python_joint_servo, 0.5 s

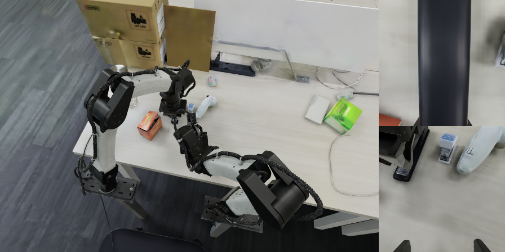R joints 53 75 23 5 27 23, 242 -32 64, 73 22 -65, 31 -95 2, 57. L joints -27 114 79 -53 -1 -31, 332 63 38, 4 0 -100, 7 -100 0, 27. Camera -165 -112 855, 49 11 -86, 21 -98 0
right.servo_j([0.933, 1.304, 0.404, 0.085, 0.467, 0.409])
right.gripper.move(0.057)
left.servo_j([-0.469, 1.990, 1.386, -0.933, -0.013, -0.544])
left.gripper.move(0.027)

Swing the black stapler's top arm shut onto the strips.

right.servo_j([0.928, 1.291, 0.405, 0.128, 0.470, 0.395])
right.gripper.move(0.058)
left.servo_j([-0.470, 1.996, 1.386, -0.932, -0.013, -0.544])
left.gripper.move(0.025)
